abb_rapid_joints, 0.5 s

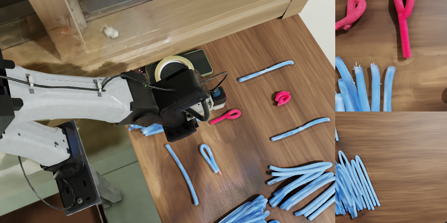R joints -14 78 99 -83 -5 -10, 280 -272 313, 48 -3 -88, -3 -100 1, 92. L joints -3 78 35 -21 0 1, 292 207 41, 44 -2 -90, -7 -100 -1, 33. Camera 154 4 758, 13 32 -94, 92 -38 0
T_ROB_R: MoveAbsJ [-13.6,77.7,98.9,-82.9,-5.0,-10.4], vmax, fine, tool0;
T_ROB_R: g_MoveTo 92.2;
T_ROB_L: MoveAbsJ [-2.7,77.8,35.4,-21.4,-0.2,1.2], vmax, fine, tool0;
T_ROB_L: g_MoveTo 33.0;

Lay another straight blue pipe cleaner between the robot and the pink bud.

T_ROB_L: MoveAbsJ [-2.4,83.4,38.3,-21.0,0.2,2.5], vmax, fine, tool0;
T_ROB_L: g_MoveTo 19.6;
